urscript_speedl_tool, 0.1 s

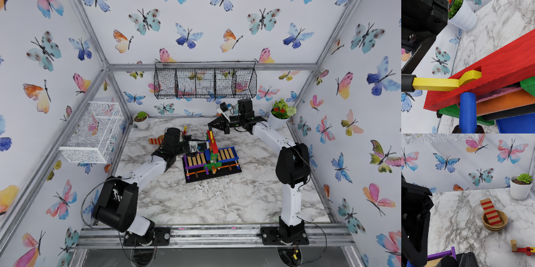R 49 618 557, -98 18 -2, -1 9 100, 0. L 9 669 487, 80 34 50, 16 69 -71, 12. Camera 881, 0 78 63, 100 0 0

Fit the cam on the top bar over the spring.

speedl(in_tool([-0.019, -0.006, 0.008, 0.00, 0.00, 0.07]), a=5) # right
rq_move(255) # right
speedl(in_tool([0.000, 0.000, 0.000, 0.00, 0.00, 0.00]), a=5) # left
rq_move(255) # left
